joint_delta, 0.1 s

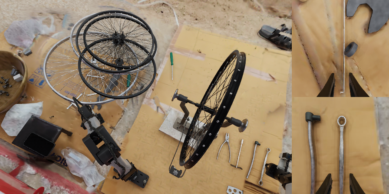R joints -38 116 81 -34 -17 -35, 389 -457 58, 45 1 -89, 0 -100 -1, 30. L joints 67 109 59 -21 3 7, 158 565 7, 17 29 -94, 86 -51 0, 26. Camera 52 143 1040, 36 19 -91, 47 -88 0

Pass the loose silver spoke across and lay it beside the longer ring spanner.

R500500500500500500501 L500520505503498506499
